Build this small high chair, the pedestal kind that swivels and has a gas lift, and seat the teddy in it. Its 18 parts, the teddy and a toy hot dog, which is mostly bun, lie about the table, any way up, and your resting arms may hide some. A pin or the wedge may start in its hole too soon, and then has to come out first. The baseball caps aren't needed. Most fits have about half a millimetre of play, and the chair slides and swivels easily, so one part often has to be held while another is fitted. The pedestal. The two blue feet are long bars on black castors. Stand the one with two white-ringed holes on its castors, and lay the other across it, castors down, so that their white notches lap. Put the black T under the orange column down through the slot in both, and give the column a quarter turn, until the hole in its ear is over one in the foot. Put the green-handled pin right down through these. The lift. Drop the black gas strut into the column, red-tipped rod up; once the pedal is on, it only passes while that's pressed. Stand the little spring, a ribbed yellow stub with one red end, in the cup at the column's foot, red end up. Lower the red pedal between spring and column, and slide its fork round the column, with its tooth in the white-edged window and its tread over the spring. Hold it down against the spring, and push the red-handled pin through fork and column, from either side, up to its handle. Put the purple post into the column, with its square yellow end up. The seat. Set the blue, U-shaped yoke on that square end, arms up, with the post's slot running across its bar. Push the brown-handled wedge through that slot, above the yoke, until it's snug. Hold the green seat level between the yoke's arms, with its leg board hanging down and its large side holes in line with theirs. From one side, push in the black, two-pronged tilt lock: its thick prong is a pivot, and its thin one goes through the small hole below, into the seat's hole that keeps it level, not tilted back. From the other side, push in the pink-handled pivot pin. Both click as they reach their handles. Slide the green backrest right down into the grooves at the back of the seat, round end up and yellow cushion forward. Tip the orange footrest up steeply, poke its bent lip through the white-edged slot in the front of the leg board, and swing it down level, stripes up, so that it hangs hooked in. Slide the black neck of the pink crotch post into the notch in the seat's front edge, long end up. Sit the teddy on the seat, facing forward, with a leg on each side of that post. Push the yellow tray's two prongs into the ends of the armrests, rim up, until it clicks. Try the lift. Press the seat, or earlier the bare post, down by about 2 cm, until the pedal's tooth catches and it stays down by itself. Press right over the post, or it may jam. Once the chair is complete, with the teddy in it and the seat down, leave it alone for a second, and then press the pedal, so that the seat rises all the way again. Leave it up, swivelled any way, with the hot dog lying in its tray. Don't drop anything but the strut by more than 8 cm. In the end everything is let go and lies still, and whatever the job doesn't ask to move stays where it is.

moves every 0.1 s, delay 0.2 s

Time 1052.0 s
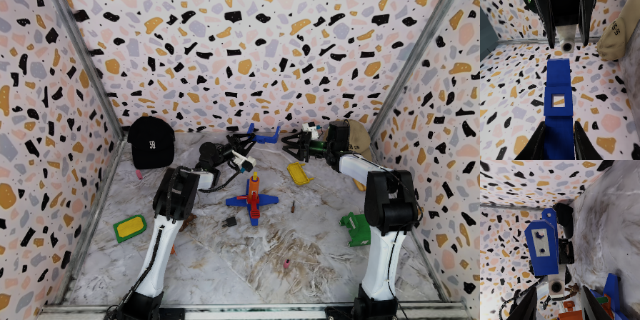C549 R543668421409518538522597505042 L520671429588474541523597511028

R496495499503497501500
hold
hold
hold
hold
